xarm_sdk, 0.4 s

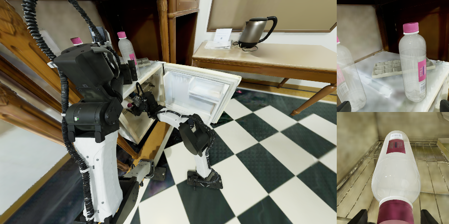R 320 329 286, 18 97 -18, 98 -19 -3, 56. L 240 239 593, 92 38 5, 39 -91 -13, 94. Camera -91 -4 722, 65 12 -75, 12 -99 -6
right.set_servo_cartesian([320.3, 329.0, 285.9, -170.3, -79.7, 69.4])
right.set_gripper_position(502)
left.set_servo_cartesian([240.4, 238.6, 592.6, -67.0, -82.0, -90.1])
left.set_gripper_position(846)

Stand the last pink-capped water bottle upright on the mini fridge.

right.set_servo_cartesian([322.8, 334.4, 293.8, -176.6, -80.7, 74.5])
right.set_gripper_position(500)
left.set_servo_cartesian([241.1, 225.5, 578.3, -95.9, -79.9, -65.5])
left.set_gripper_position(848)
